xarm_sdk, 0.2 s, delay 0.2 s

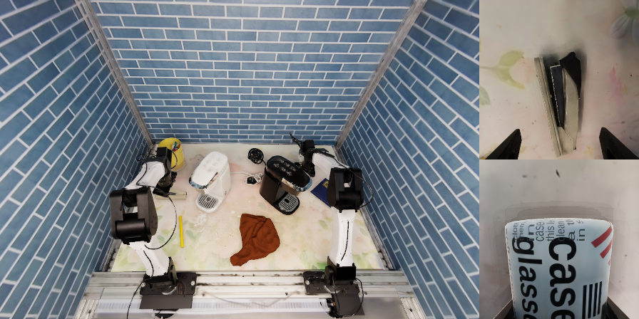R 506 -293 19, 24 -1 -97, -6 -100 -1, 66. L 373 383 96, 17 23 -96, 97 -19 13, 73. Camera -110 57 893, 64 -2 -77, -1 -100 2
right.set_servo_cartesian([505.7, -292.8, 19.3, -179.6, -14.1, -3.3])
right.set_gripper_position(600)
left.set_servo_cartesian([373.0, 383.1, 96.0, 172.2, -14.7, 81.0])
left.set_gripper_position(663)

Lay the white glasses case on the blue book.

right.set_servo_cartesian([501.2, -296.7, 48.3, -179.8, -14.1, -2.4])
right.set_gripper_position(508)
left.set_servo_cartesian([373.2, 383.1, 96.1, 172.0, -14.8, 81.0])
left.set_gripper_position(658)
